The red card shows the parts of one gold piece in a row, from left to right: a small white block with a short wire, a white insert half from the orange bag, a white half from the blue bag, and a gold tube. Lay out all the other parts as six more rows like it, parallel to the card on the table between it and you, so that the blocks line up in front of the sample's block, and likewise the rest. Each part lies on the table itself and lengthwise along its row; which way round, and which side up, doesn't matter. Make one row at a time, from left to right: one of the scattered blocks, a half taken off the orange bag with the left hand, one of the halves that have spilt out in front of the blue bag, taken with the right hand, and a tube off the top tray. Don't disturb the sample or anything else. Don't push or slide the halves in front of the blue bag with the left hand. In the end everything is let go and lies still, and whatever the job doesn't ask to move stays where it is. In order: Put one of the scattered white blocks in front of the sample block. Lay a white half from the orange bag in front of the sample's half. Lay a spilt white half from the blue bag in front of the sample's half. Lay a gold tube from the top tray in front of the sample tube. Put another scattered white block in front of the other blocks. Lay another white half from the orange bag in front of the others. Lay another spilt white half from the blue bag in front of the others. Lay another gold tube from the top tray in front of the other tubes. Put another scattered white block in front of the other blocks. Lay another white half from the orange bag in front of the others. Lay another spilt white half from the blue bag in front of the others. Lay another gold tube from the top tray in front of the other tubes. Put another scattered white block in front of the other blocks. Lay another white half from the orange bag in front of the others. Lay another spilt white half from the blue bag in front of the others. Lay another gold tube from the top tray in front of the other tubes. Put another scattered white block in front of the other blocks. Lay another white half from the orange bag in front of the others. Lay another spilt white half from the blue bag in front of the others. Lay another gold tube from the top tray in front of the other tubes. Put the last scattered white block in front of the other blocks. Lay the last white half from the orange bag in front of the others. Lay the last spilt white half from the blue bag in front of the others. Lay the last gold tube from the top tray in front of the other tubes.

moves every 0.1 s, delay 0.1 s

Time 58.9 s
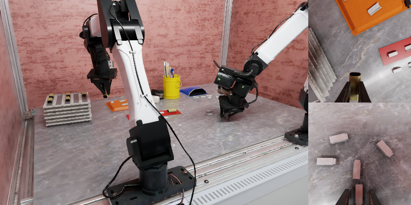C519 R577588465488586549597500523031 L456564462505596528600498491015

L542494507507521502500
L542492506507520502500
L542492505507521501500
L543493505507521501500
